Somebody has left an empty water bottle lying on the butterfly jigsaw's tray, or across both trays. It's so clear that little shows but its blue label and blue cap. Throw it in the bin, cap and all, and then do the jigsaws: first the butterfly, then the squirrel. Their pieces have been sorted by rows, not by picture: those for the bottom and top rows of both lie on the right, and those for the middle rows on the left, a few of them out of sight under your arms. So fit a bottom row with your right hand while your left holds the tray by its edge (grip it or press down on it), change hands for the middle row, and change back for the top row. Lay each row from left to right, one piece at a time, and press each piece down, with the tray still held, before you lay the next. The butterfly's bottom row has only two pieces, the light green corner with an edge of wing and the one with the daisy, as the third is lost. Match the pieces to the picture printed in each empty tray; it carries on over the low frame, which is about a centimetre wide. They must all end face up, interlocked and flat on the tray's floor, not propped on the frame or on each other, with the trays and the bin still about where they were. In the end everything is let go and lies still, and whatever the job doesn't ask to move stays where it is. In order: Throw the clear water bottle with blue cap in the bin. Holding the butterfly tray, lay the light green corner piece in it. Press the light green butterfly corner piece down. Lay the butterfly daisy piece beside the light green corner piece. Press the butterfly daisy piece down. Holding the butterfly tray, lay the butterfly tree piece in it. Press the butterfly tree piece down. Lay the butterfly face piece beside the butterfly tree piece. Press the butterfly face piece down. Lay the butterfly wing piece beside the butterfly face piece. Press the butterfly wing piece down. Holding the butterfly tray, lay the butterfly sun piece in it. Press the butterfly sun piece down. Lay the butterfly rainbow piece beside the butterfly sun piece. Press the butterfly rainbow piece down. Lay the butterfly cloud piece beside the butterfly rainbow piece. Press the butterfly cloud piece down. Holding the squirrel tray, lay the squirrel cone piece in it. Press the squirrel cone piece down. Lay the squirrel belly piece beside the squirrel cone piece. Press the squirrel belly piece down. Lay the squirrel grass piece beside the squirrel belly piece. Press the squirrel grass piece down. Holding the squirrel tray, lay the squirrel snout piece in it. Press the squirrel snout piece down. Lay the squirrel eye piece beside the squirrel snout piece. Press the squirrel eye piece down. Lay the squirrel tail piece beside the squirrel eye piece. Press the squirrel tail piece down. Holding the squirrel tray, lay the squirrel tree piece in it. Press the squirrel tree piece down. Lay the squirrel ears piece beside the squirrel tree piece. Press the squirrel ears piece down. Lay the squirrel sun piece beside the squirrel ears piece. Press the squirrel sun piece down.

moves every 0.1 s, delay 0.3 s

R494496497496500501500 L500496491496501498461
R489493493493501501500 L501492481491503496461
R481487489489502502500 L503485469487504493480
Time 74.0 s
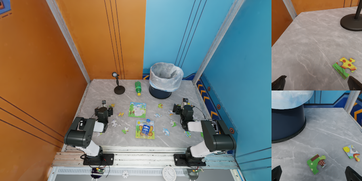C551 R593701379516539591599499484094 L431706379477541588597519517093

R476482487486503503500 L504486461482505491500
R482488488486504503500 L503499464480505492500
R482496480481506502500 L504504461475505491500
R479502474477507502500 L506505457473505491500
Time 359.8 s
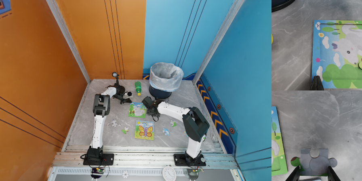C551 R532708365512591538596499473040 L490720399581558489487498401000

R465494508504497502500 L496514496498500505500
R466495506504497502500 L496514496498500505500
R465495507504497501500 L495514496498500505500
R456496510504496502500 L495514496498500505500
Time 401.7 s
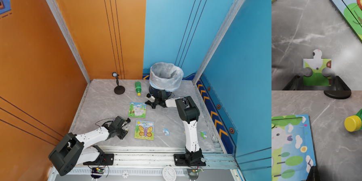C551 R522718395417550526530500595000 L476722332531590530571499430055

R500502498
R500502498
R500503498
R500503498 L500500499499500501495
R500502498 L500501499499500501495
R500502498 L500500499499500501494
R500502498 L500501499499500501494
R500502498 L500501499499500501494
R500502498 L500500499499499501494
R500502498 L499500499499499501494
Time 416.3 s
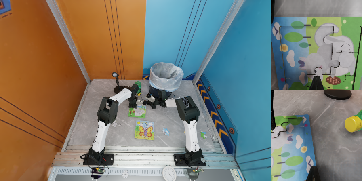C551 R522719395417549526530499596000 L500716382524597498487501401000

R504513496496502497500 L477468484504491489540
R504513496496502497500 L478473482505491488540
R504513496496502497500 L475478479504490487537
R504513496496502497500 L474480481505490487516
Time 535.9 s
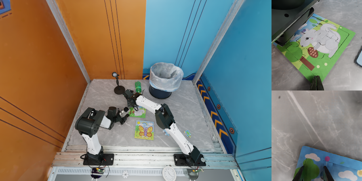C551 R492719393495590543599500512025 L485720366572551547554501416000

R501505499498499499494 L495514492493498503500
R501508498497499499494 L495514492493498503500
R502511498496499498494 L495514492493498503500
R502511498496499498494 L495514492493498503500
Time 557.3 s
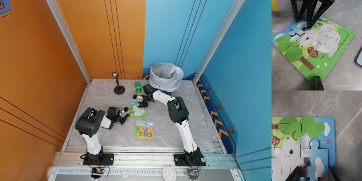C551 R507718390445583507514501599041 L485720366572551547554501416000

R500490504 L495514492493498503500
R499492504 L495514492493498503500
R500493504 L495514492493498503500
R499494504 L495514492493498503500
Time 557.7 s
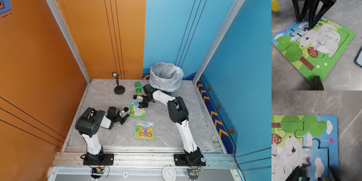C551 R507718389446584505514503599041 L485720366572551547554501416000

R499494504 L495514492493498503500
R499495503 L495514492493498503500
R499496503 L495514492493498503500
R498496503 L495514492493498503500
R499497503 L495514492493498503500
R499498502 L495514492493498503500
R499498502 L495514492493498503500
R499499502 L495514492493498503500
R499498502 L495514492493498503500
R499498502 L495514492493498503500
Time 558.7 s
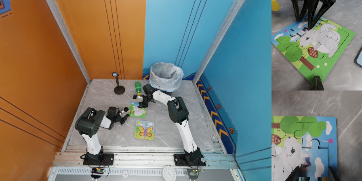C551 R507719389446584506514502599041 L485720366572551547554501416000

R499498501 L495514492493498503500
R499498501 L495514492493498503500
L495514492493498503500
R500498501 L495514492493498503500
R500498501 L495514492493498503500
L495514492493498503500
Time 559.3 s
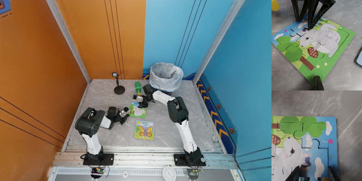C551 R507719389445584506514502599041 L485720366572551547554501416000

R500498501 L495514492493498503500
L495514492493498503500
L495514492493498503500
L495514492493498503500
L495514492493498503500
L495514492493498503500
R500494501 L495514492493498503500
R500489501 L495514492493498503500
R500488501 L495514492493498503500
R500487501 L495514492493498503500
R500488502 L495514492493498503500
R499489502 L495514492493498503500
R499491503 L495514492493498503500
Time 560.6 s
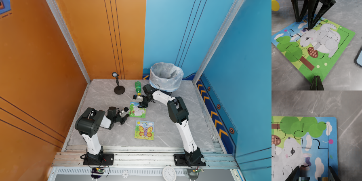C551 R507719389446584506514502599041 L485720366572551547554501416000

R499492503 L495514492493498503500
R499493503 L495514492493498503500
R499494503 L495514492493498503500
R499494503 L495514492493498503500
R499495503 L495514492493498503500
R499496503 L495514492493498503500
R499496503 L495514492493498503500
R499497503 L495514492493498503500
R499497502 L495514492493498503500
R499498502 L495514492493498503500
R500498502 L495514492493498503500
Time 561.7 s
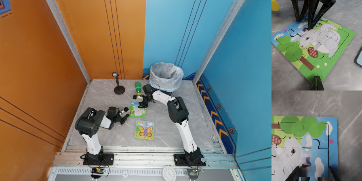C551 R507718389446584506514502599041 L485720366572551547554501416000

R500498502 L495514492493498503500
R500498501 L495514492493498503500
R500498501 L495514492493498503500
L495514492493498503500
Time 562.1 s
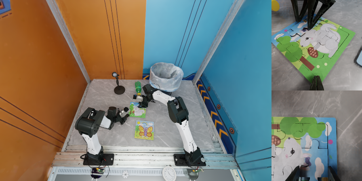C551 R507718389445584506514502599041 L485720366572551547554501416000

L495514492493498503500
L495514492493498503500
L495514492493498503500
L495514492493498503500
L495514492493498503500
L495514492493498503500
L495514492493498503500
L495514492493498503500
L495514492493498503500
R500495501 L495514492493498503500
R500490501 L495514492493498503500
R499489501 L495514492493498503500
R499487501 L495514492493498503500
R499489502 L495514492493498503500
R500492501 L495514492493498503500
R500495501 L495514492493498503500
R500496500 L495514492493498503500
R500497500 L495514492493498503500
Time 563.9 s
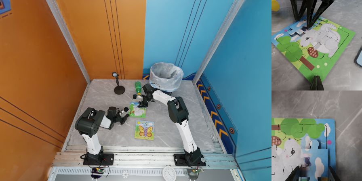C551 R507717390445584506514502599041 L485720366572551547554501416000

R500498500 L495514492493498503500
R500499500 L495514492493498503500
L495514492493498503500
R500500500 L495514492493498503500
L495514492493498503500
R501501500 L495514492493498503500
R501502500 L495514492493498503500
R501502500 L495514492493498503500
R501503499 L495514492493498503500
R501503499 L495514492493498503500
R501503499 L495514492493498503500
R501503499 L495514492493498503500
R501503498 L495514492493498503500
R501503498 L495514492493498503500
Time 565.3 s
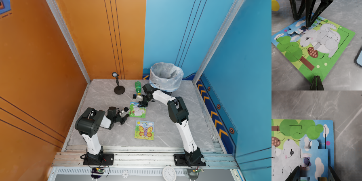C551 R506717390445583507514501599041 L485720366572551547554501416000

R501502499 L495514492493498503500
L495514492493498503500
L495514492493498503500
L495514492493498503500
L495514492493498503500
L495514492493498503500
L495514492493498503500
L495514492493498503500
R500500500500500500514 L495514492493498503500
R500500500500500500507 L495514492493498503500
L495514492493498503500
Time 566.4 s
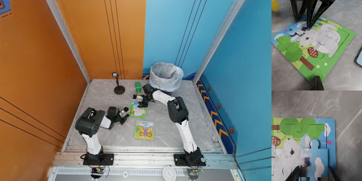C551 R507718390445583507514501599041 L485720366572551547554501416000

L495514492493498503500
L495514492493498503500
L495514492493498503500
L495514492493498503500
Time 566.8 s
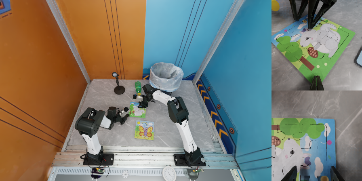C551 R507718390445583507514501599049 L485720366572551547554501416000

R500492500 L495514492493498503500
R500484500 L495514492493498503500
R493480501 L495514492493498503500
R486478502502499500500 L495514492493498503500
R480484502 L495514492493498503500
R478495498 L495514492493498503500
R486510497498500498495 L495514492493498503500
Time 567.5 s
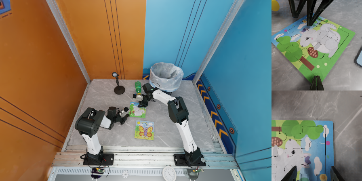C551 R505713391445583508514500599049 L485720366572551547554501416000

R496525496497501497495 L495514492493498503500
R503531497496502497494 L495514492493498503500
R503530498497502497494 L495514492493498503500
R502527500498501498494 L495514492493498503500
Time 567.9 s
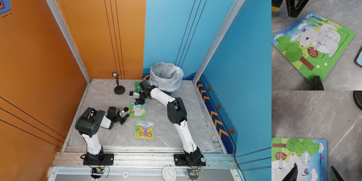C551 R498708391443581509511497599045 L485720366572551547554501416000

R501526501498501498494 L495514492493498503500
R502525500498501498494 L495514492493498503500
R502525499498501498494 L495514492493498503500
R502524499498501498494 L495514492493498503500
